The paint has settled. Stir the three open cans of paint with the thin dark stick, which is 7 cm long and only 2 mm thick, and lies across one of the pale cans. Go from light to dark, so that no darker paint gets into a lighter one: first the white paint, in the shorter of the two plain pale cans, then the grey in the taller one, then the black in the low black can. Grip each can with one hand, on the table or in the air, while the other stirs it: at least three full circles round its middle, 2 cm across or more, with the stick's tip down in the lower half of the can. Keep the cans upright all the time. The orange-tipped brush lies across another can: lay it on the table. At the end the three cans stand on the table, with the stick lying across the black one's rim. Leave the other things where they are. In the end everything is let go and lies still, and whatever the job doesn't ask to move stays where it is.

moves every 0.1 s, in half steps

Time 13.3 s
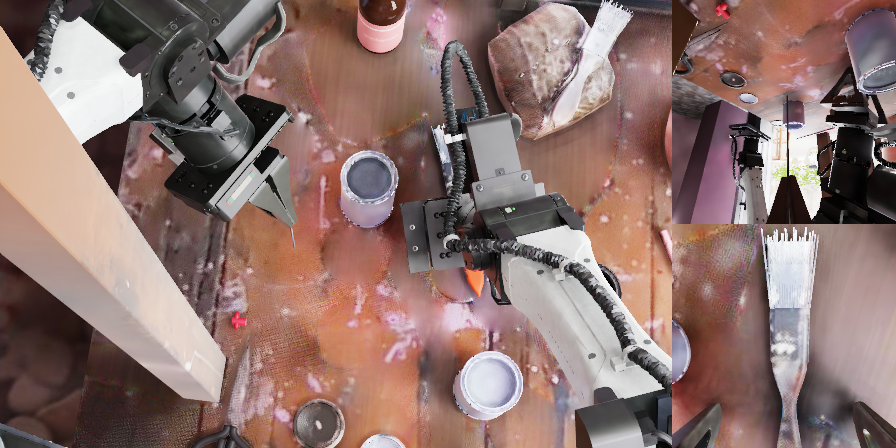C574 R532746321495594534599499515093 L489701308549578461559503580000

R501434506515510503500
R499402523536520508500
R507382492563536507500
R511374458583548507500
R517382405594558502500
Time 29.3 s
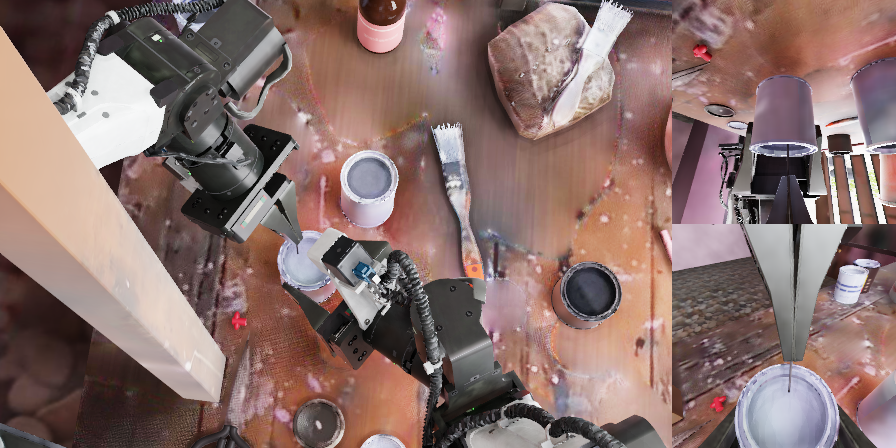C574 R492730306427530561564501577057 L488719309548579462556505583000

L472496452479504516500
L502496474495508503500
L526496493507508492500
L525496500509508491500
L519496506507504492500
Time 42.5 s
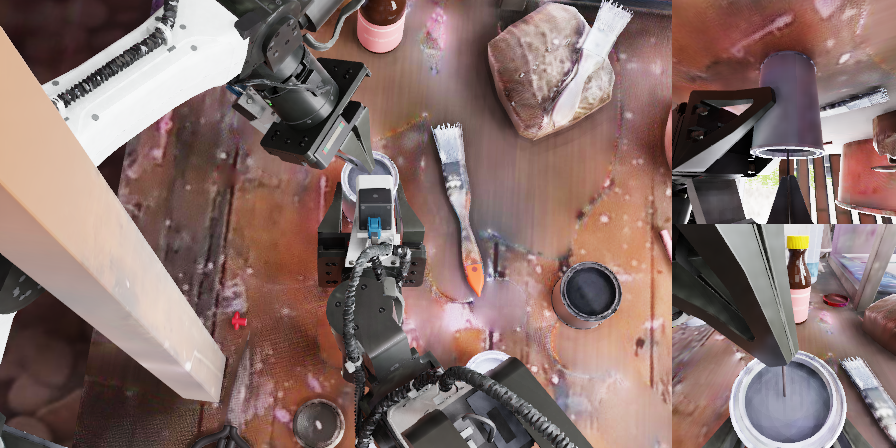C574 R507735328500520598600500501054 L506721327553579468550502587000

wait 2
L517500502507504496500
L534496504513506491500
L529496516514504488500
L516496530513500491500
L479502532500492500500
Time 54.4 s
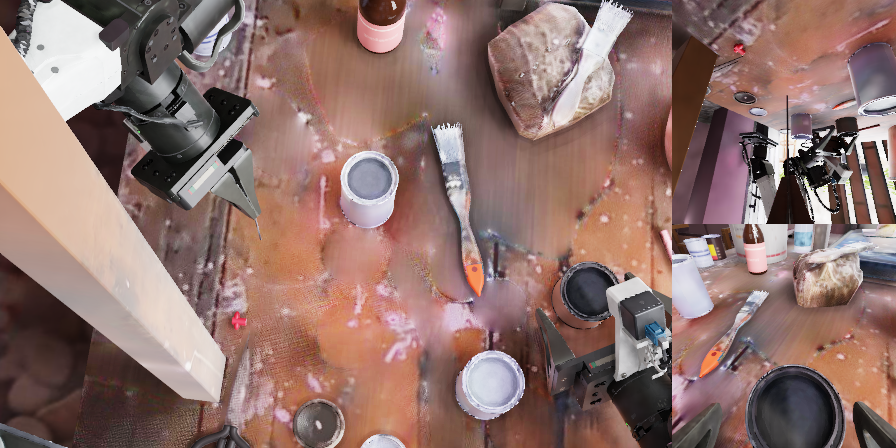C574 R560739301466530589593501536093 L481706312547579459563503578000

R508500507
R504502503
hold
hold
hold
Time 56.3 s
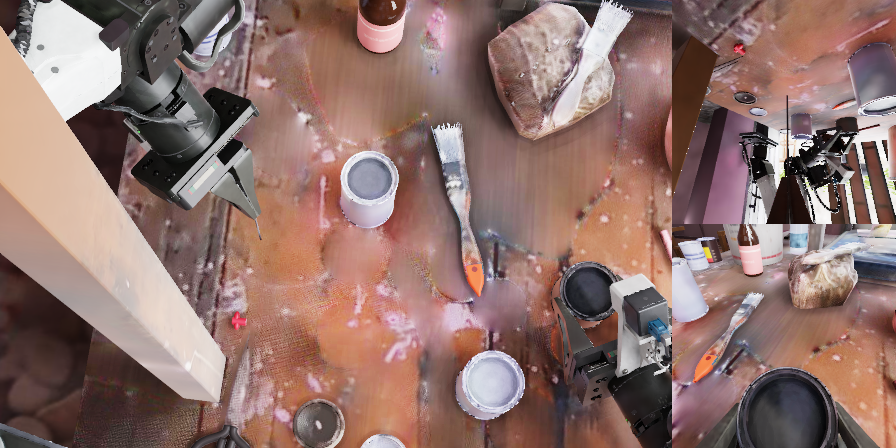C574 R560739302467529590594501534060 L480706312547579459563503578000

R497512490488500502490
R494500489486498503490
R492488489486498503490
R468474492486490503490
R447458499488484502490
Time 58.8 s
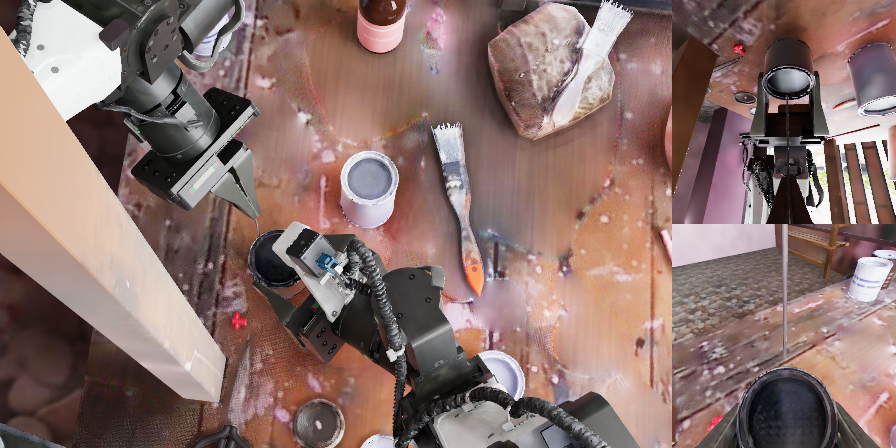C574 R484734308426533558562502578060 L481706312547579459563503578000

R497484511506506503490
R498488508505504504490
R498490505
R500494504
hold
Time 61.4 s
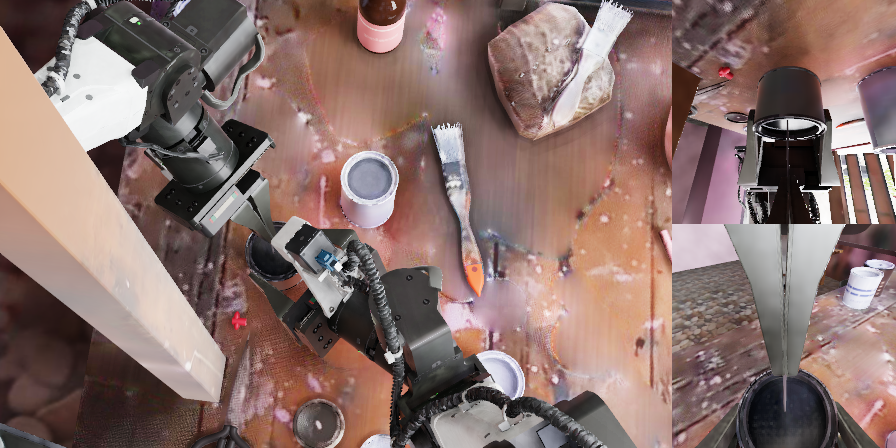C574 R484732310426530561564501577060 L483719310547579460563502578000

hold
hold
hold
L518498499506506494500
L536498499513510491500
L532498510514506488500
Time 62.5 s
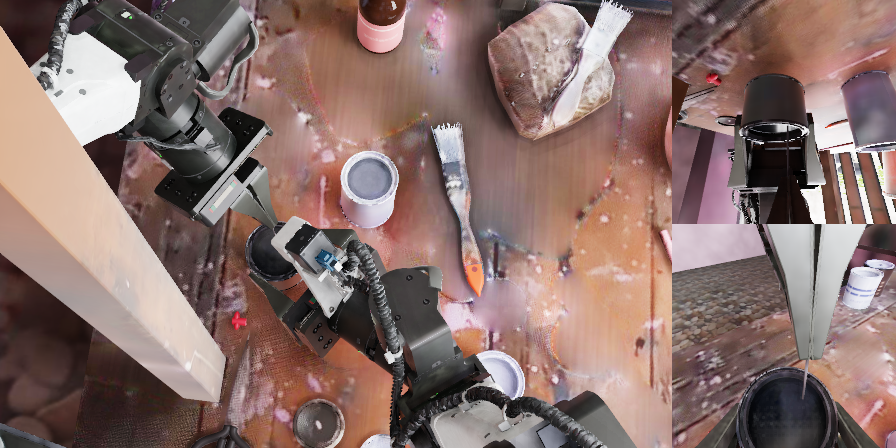C574 R484732310426530561564501577060 L482719313549579463560500580000

L453492455470496521500
L474492448475504518500
L508496460491512505500
L535500472504516495500
L550500496517516486500
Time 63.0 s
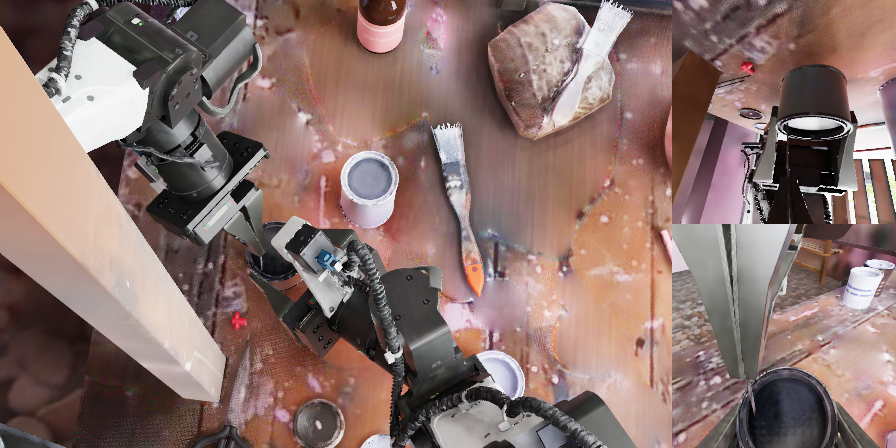C574 R484732310426530561564501577060 L482719306543578455564508577000

L559500521525512480500
L536500542524502481500
L517498552519494485500
L482498542503486496500
L453498532490482507500
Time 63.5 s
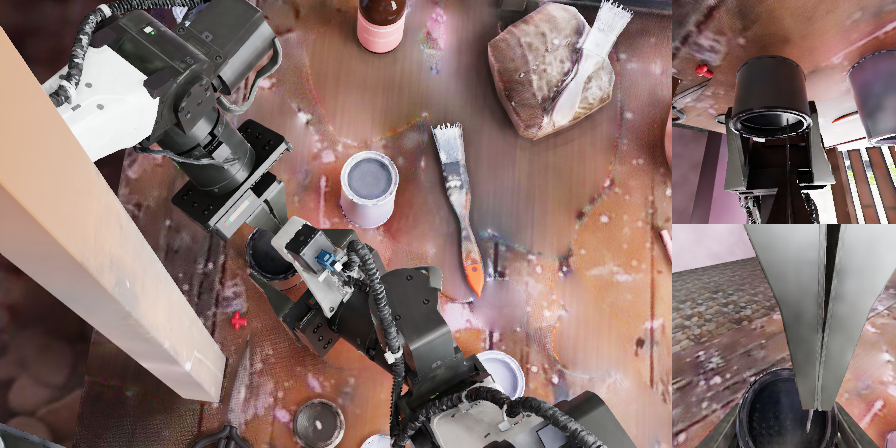C574 R484732310426530561564501577060 L486719311549579463564496577000

L438496506477482517500
L432494475468486521500
L456492456470496521500
L475492450477504517500
L508496460491512505500
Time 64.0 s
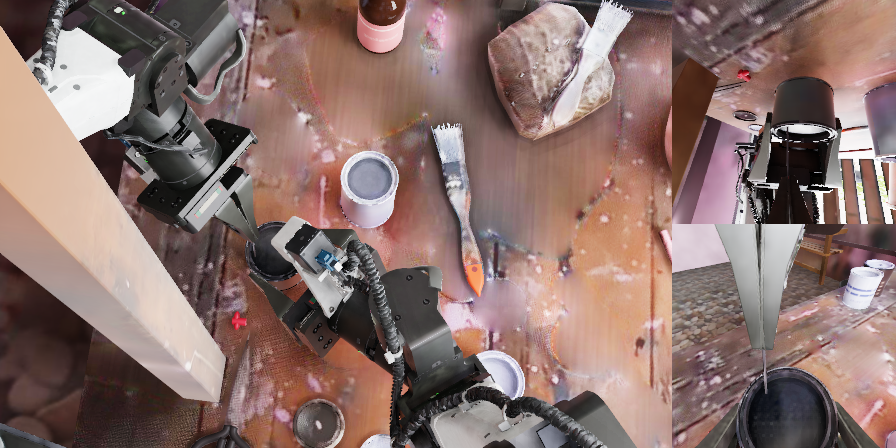C574 R484732310426530561564501577060 L479719309545578457560509580000

L534498470504516495500
L549500494516516487500
L559500521525512480500
L538500541524502481500
L518498551519494485500
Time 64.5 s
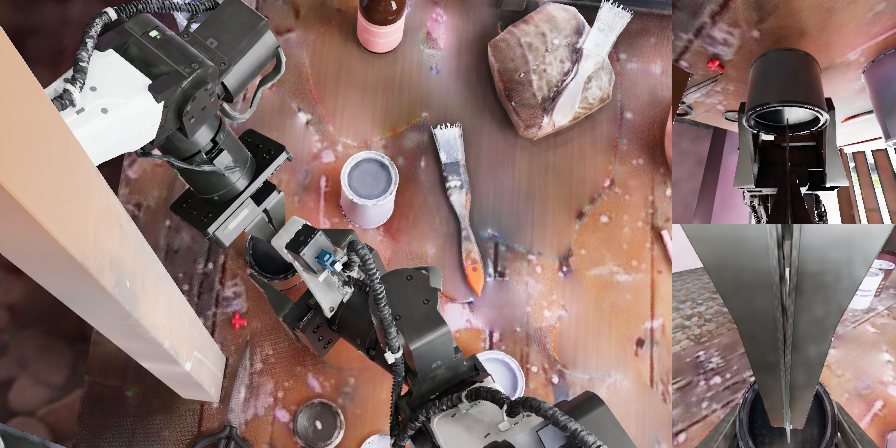C574 R484732310426530561564501577060 L487719308547579460566498575000

L482498542503486496500
L453498532490482507500
L438496506477482517500
L433492477468486521500
L456492456470496521500
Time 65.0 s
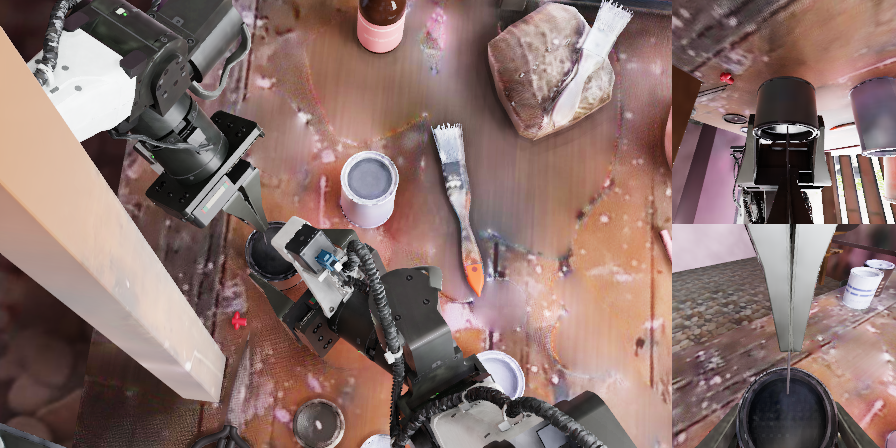C574 R484732310426530561564501577060 L481719312547579460559505580000

L475492450477504517500
L509496461491512505500
L533498473504516495500
L550500496517516486500
L559500521527512479500
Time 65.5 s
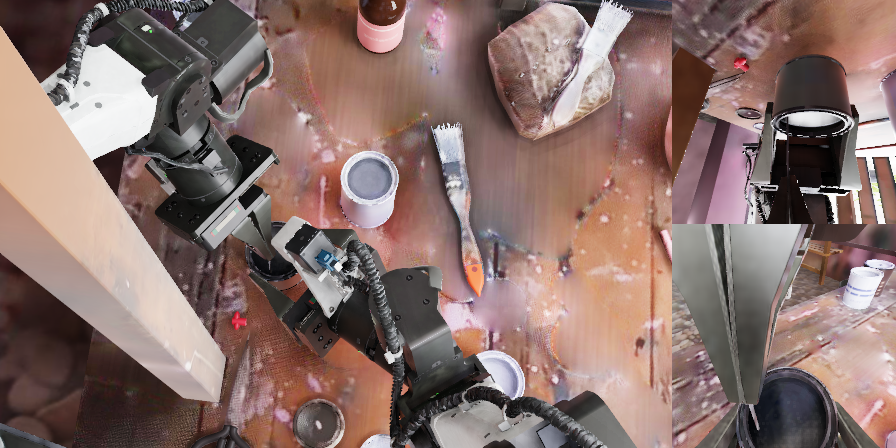C574 R484732310426530561564501577060 L484719306544579456565505576000

L539498543524502481500
L518498551519494485500
L481498540504486498500
L453498532490482507500
L438496506477482517500
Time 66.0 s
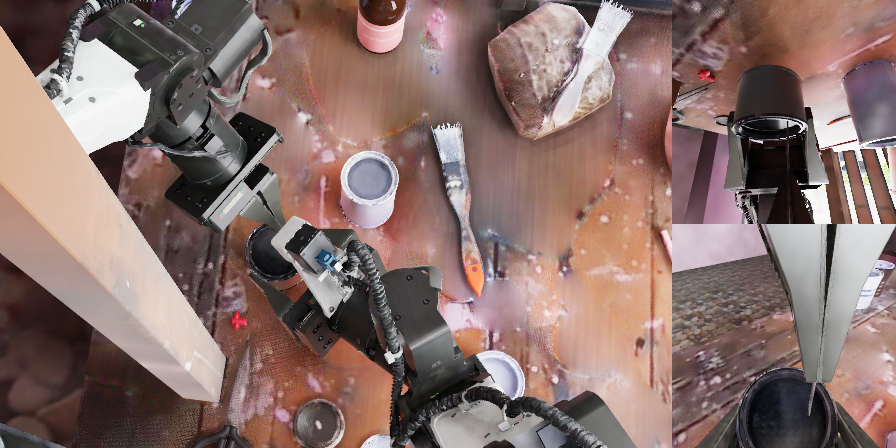C574 R484732310426530561564501577060 L484719312549579464562498579000

L431492478468486521500
L454492457470496521500
L475492450477504517500
L505496472493508504500
L527498495508510494500
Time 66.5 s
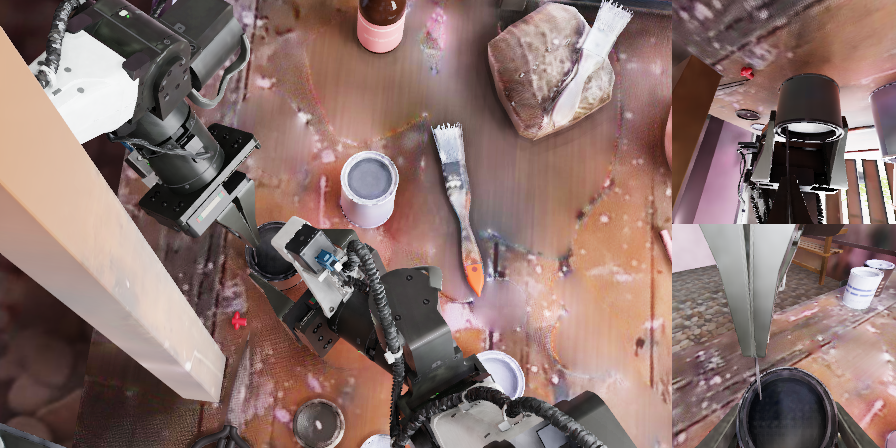C574 R484732310426530561564501577060 L480719308544578456560510579000

L524500503510508493500
L516500509508504494500
L507498510504502495500
L504498507
L503498505
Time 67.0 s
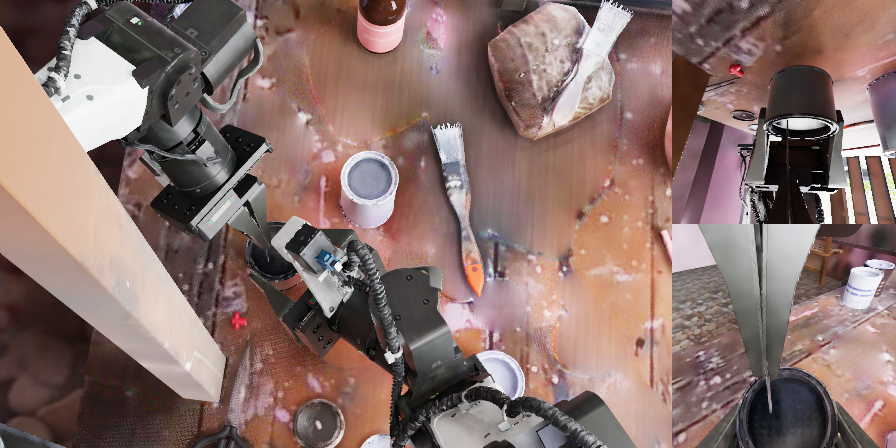C574 R484732310426530561564501577060 L482719308545579458562506578000

L503498505
L503498505
L504498503
L504496503
L504496503
L502496504
hold
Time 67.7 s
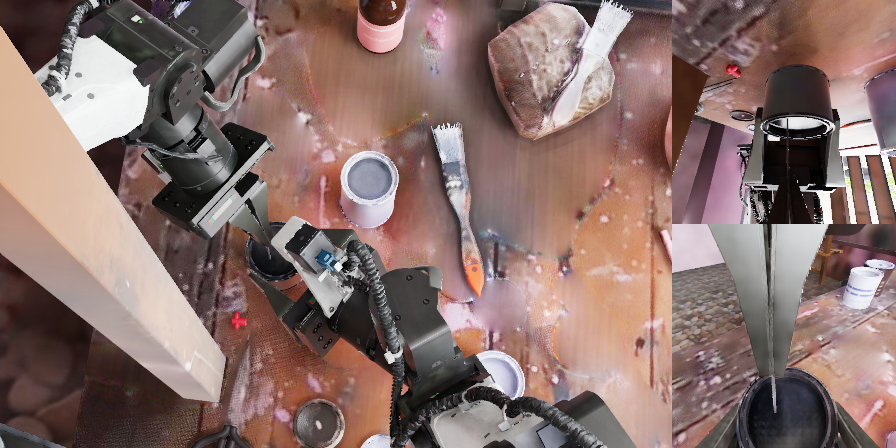C574 R484732310426530561564501577060 L483719309545579458563505578000

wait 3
L494490492495500503500
L487482484492500506500
L484454483492500506500
L483430484492500506500
L472428490500510509500
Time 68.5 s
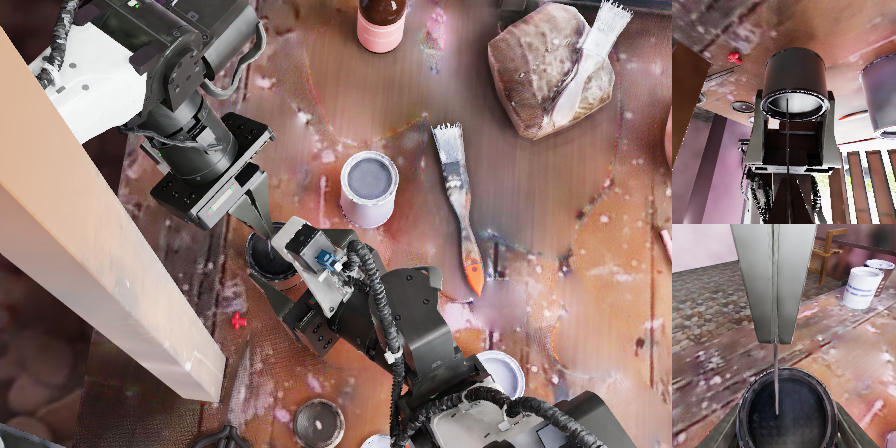C574 R484732310426530561564501577060 L483712310545578458564505577000

L462438493508520511500
R510494510503512501490 L441472500517546523500
R520486521506522503490 L425502513528570535500
R542492514506544503490 L427526530541590539500
R560498502506560506490 L432538539550604539500
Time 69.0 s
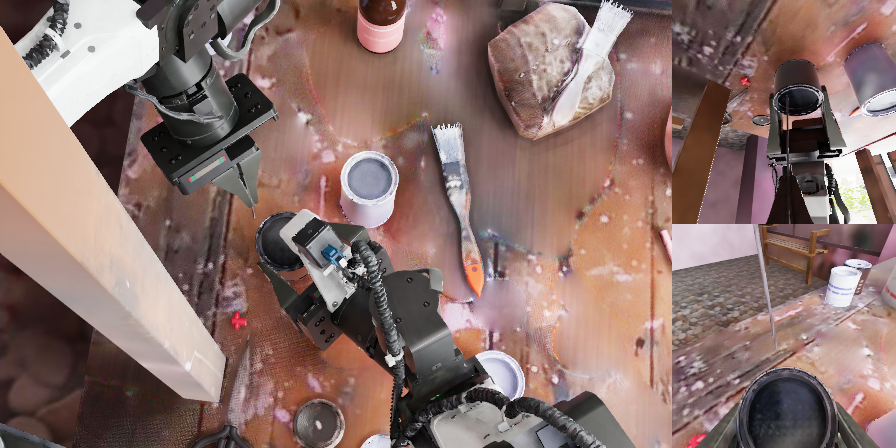C574 R487733312435530569573499569060 L479707315527588461585497553000

R555512480503554505490 L444534539560614531500
R542510468504546507490 L456528544566618526500
R526504481506530508490 L466524546570620517500
R516508487506520506490 L477522551575622505500
R512512493503512505490 L485514544575622492500
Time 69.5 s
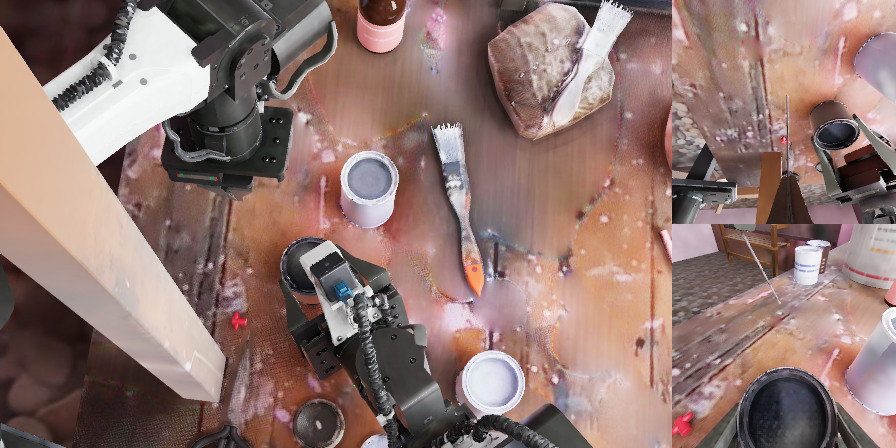C574 R492738308451532581585498553060 L476715319501599484598496482000

R510514493500508504490 L497496540577624479500
R506508490500504504490 L511484537578624463500
R505506488 L522484529574626456500
R505506488 L527486517566626446500
R505506488 L536486508560626438500
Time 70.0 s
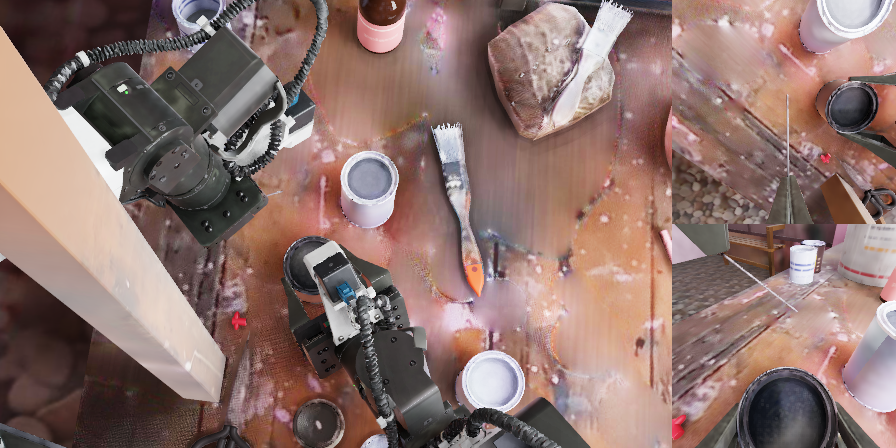C574 R493739308452531582586499551060 L475718317523597507557493418000

R505506488 L537486496548624429500
R505506488 L536484487543622423500
R503506489 L536484474531620418500
R502506492 L531486461521618416500
R500506496 L531490465509604423500
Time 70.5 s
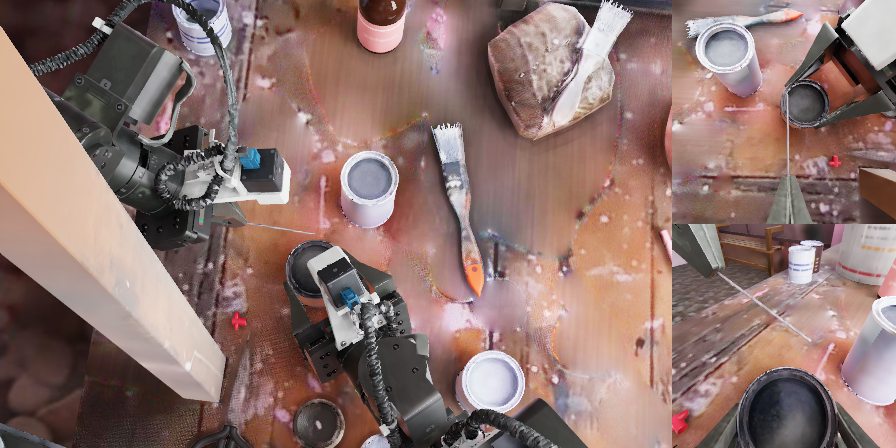C574 R493739307452530583586500550060 L477720314561578487489492401000

R500506496 L528508467498592433500
R501506497 L531510486496566450500
R501506497 L532502501499544460500
R501506497 L523500497501524472500
R499504498 L512506489498514483500
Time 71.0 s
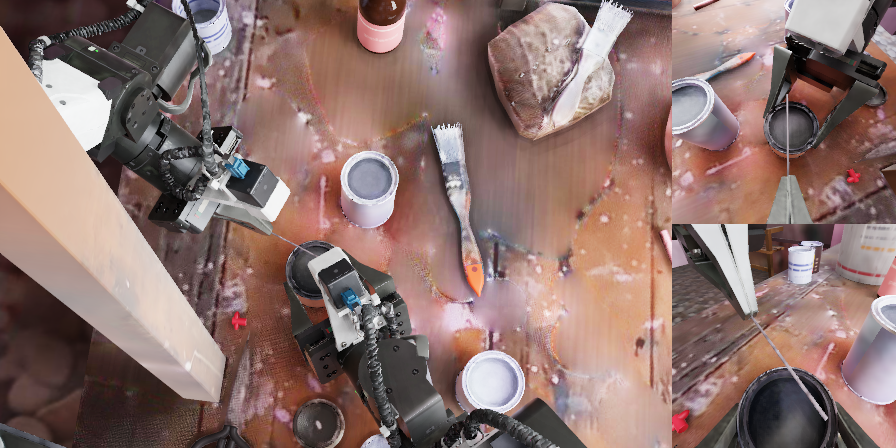C574 R493739307452530583587500550060 L483726314569562462454497411000

R499504498 L503506485495506491500
R499504498 L500506484494504494500
R499504498 L500502487495502496500
R499504498 L500502487
R499504498 L498502488
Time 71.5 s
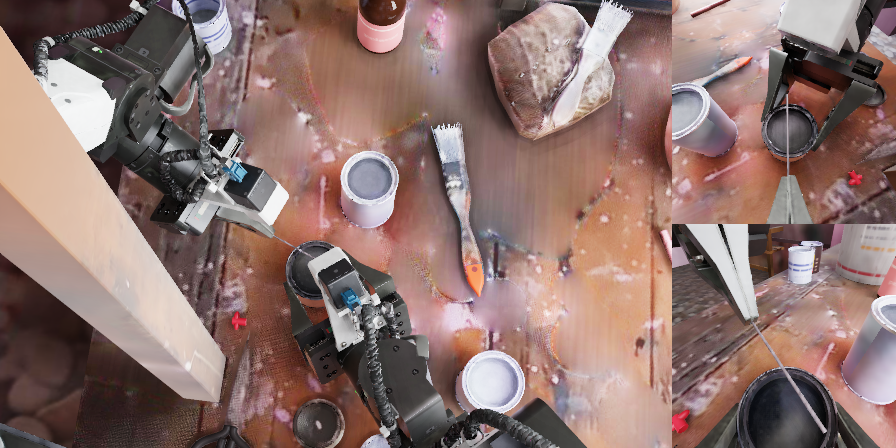C574 R493739307452530583587500550060 L483727313569560461452498412000

R499504498 L498502488
R499504498 L498502488
R499504498 L498502488
R499504498 L498504488
R501504497 L498502492
R499504498
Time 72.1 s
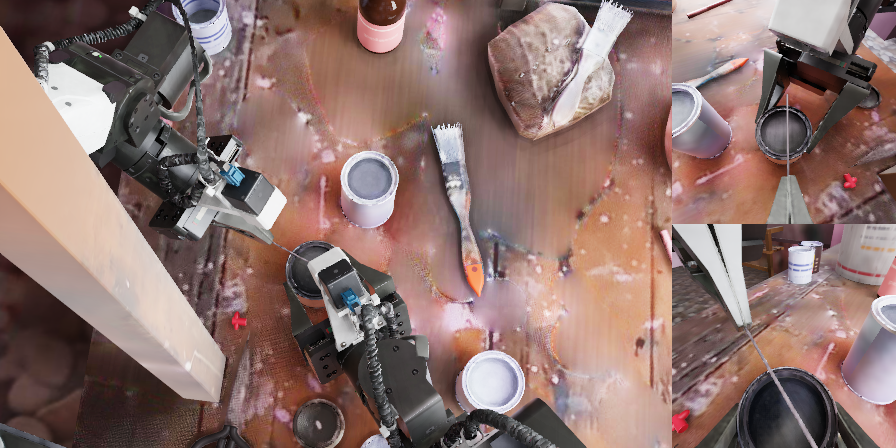C574 R493739307452530583587500550060 L483727312570559459452497412000

R499504498
R499504498
R501504497
R501504497
R500504500499500498535 L504502503
R502504499499500498535 L506506508504498498500
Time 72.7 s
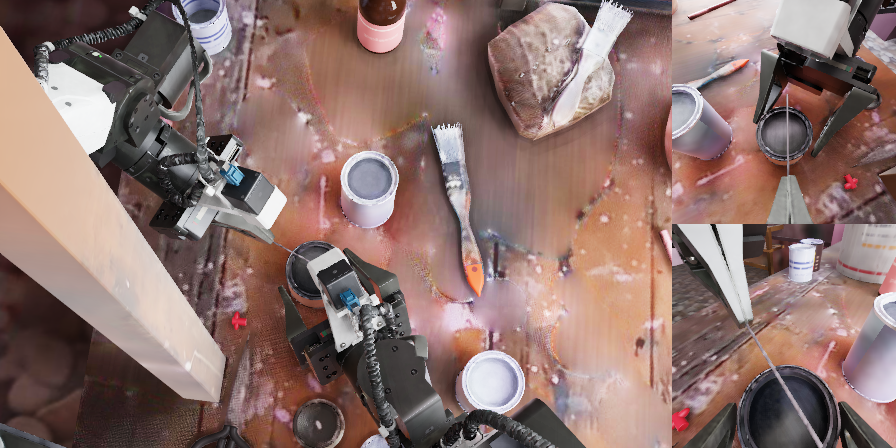C574 R493740306452531582586500550081 L483727312570559460452497412000

R502504499499500498523 L514516509
R504498503 L519528506
R509490495499502498500 L520536499
R516482487496502497500 L518542491496498502500
R525472471490502494500 L513534491496498505500
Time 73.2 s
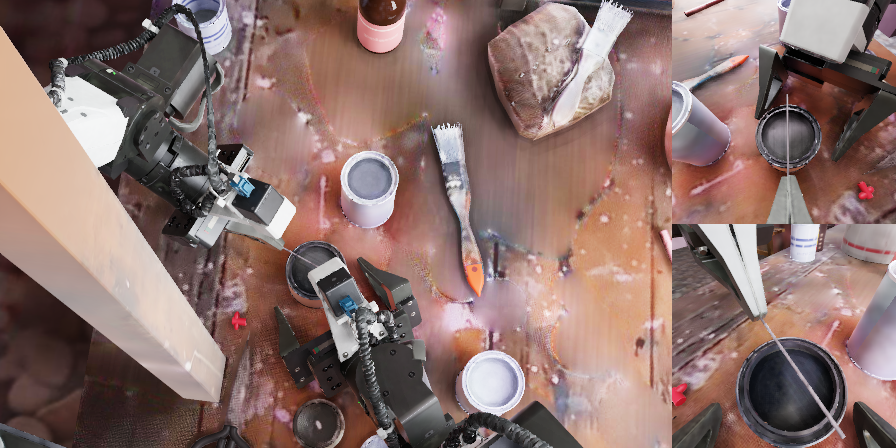C574 R495744303454539580586499551093 L485732311571558460451499413000

R529450462489502492500 L511524494
R530426459484502491500 L507514501
R534426457476502485500 L503510501
R525406471484502491500 L501508502
R515392481491502496500 L501508502
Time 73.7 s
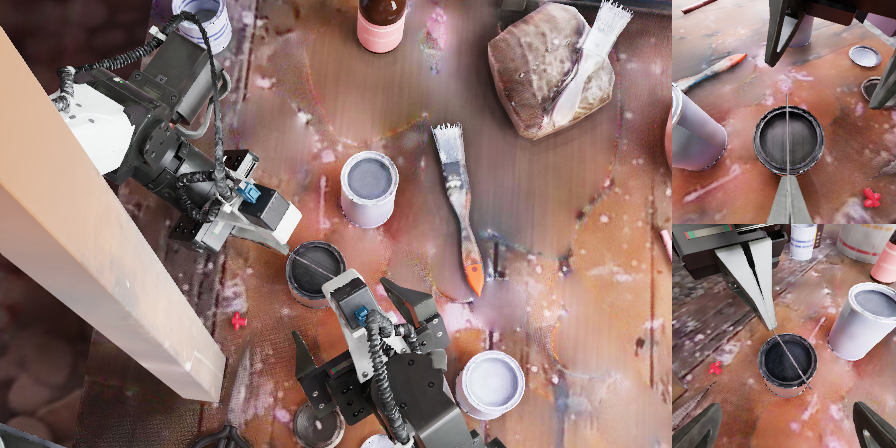C574 R500730295456549575586498551093 L486733311571558460452499413000

R504406498499502503500 L500508500
R494414510504502507500 L500508500496498505500
R497444511504504507500 L500508500
R497456511504504507500 L500506500
R494452514507504510500
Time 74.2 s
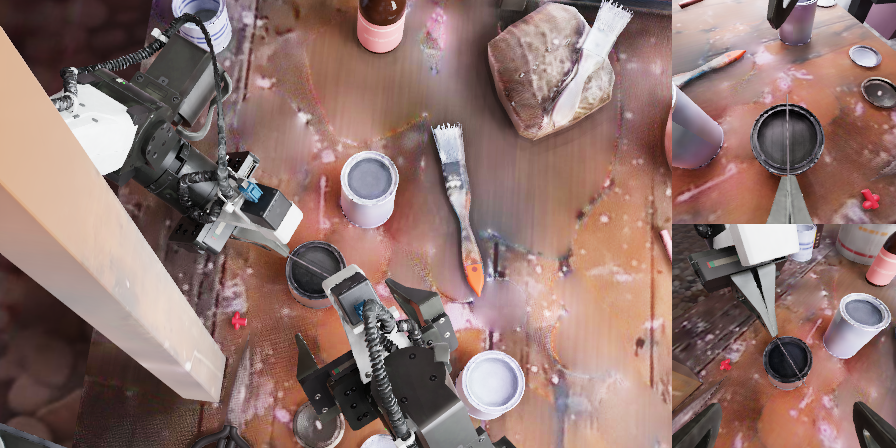C574 R501724293457553573586498552093 L486734311570558460452497412000

R492444518511504512500
R491440521514504513500
R491438521514504513500
R492444518514502513500
R496462514509502509500
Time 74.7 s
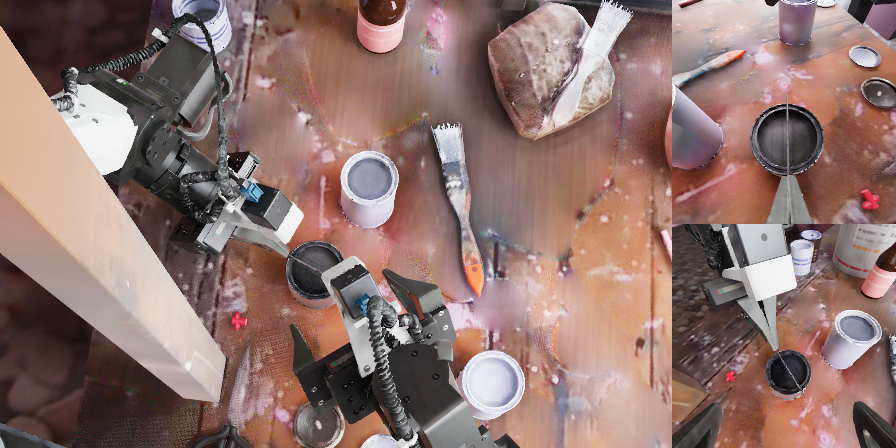C574 R500719295456549575586500551093 L486734310570558460452496412000

R499484507505502504500
R501494506
R501494506
R501494506
R500496504
R500496504
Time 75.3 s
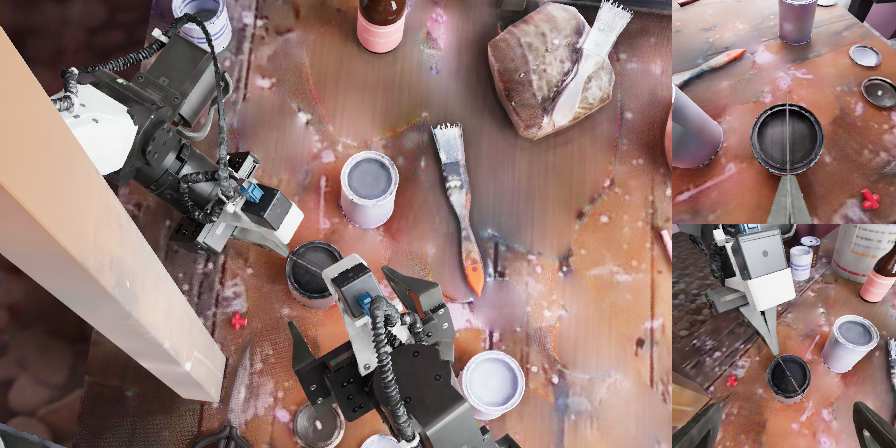C574 R499717295455547576586500551093 L486735311570559460452497412000

hold
hold
hold
hold
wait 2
L500500500500500500540
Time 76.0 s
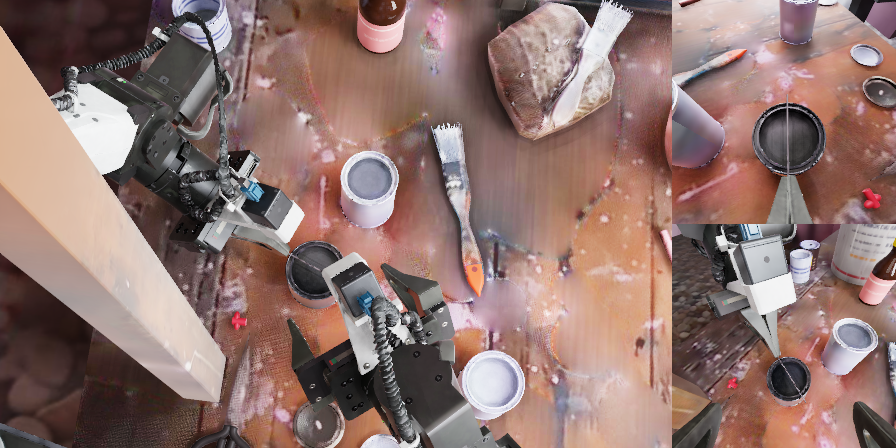C574 R499717296455546576586500551093 L486734311570559460452497412008

L500500500500500500540
L500500500500500500525
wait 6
L499500498
hold
L490494494496504502500
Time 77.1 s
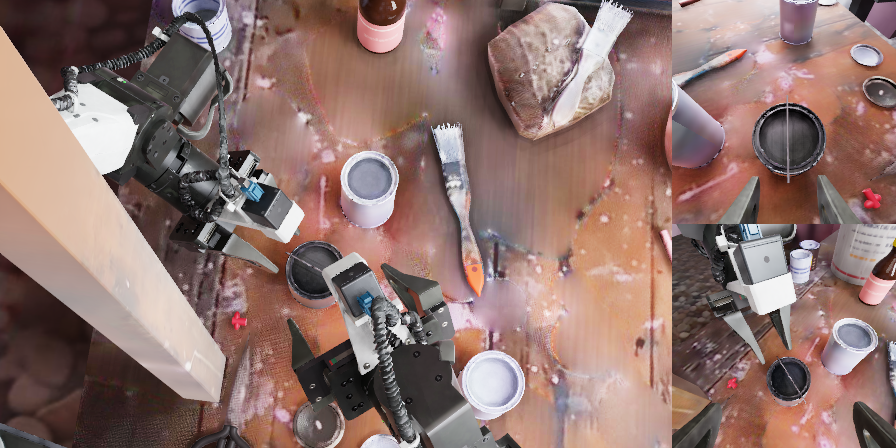C574 R499717296455546576586500551093 L486734311570559460452497412040

L483490489495506503500
L471476493493504504500
L461468496491504505500
L453444505492500502500
L451422510
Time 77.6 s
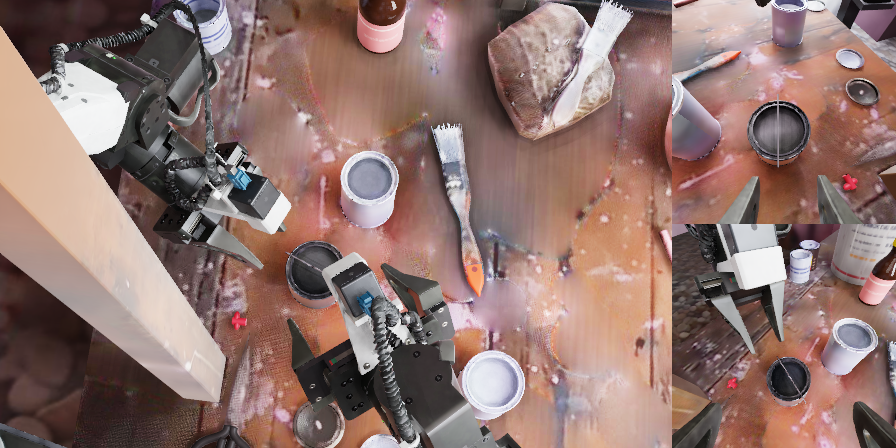C574 R499717296455546576586500551093 L482730311568559456451492413040

L457412516501500497500
L464404522506500494500
L474420519509498495500
L481442510507498496500
L485464497
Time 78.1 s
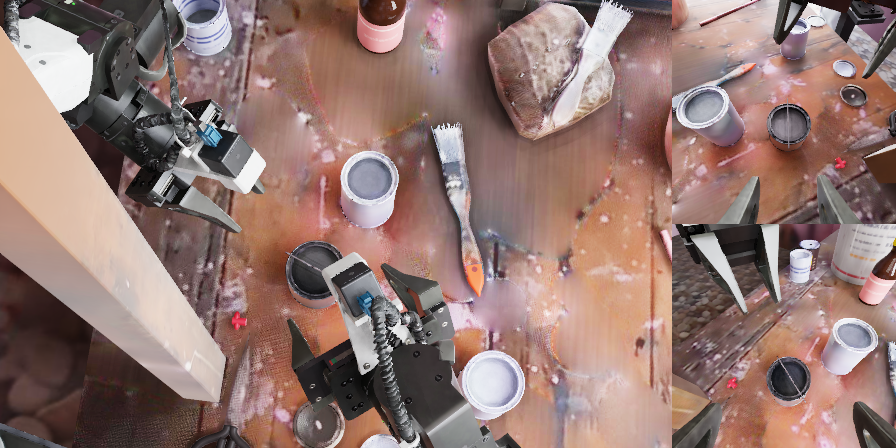C574 R499717296455546576586500551093 L479719316569558458451495413040

L486474496
L488478499
L489478501505498497500
L489478501505498497500
L489478501505498497500
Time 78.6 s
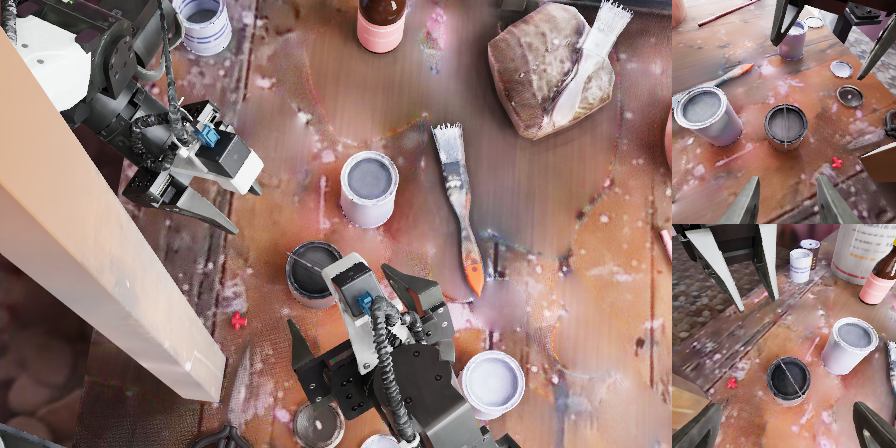C574 R499717296455547576586500551093 L478718316569558458451495413040

L491480500
L495486498
L497496499
hold
hold
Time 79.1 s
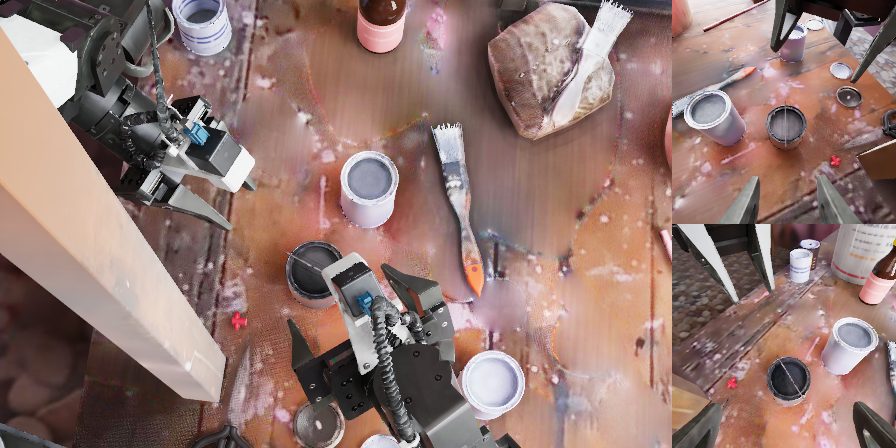C574 R499717296455547576586500551093 L477715316570559459452497413040

hold
hold
hold
hold
hold
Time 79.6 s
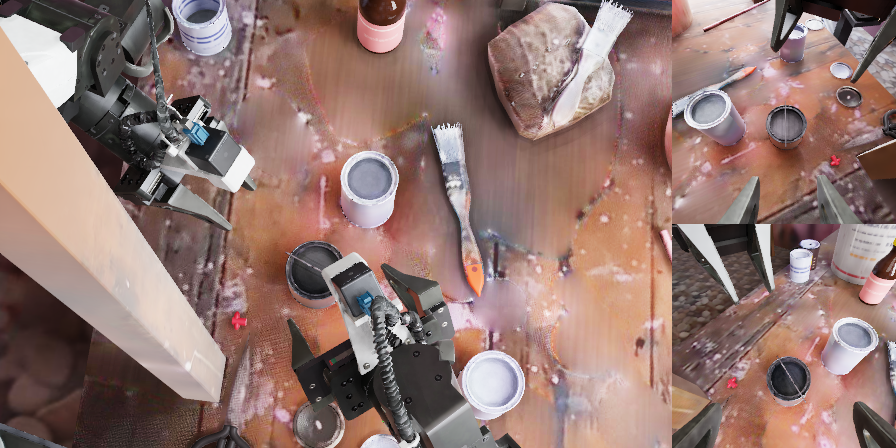C574 R499717296455547576586500551093 L477715316570559459452497413040

hold
hold
hold
hold
hold
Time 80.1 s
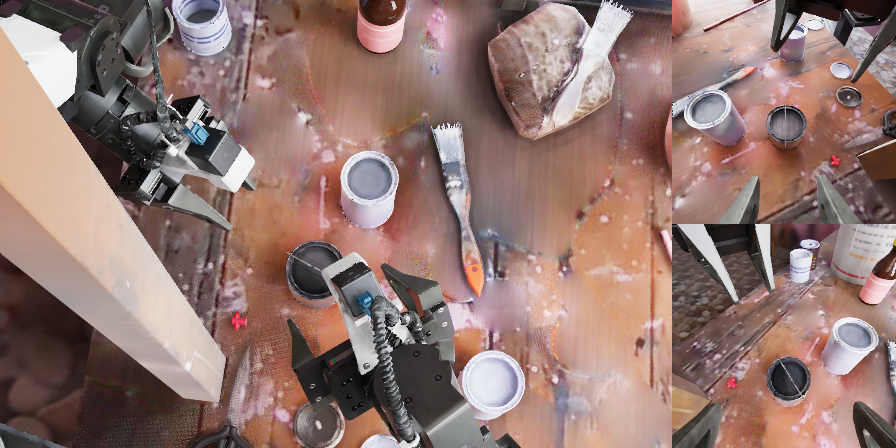C574 R499717296455547576586500551093 L477715316570559459452497413040

done
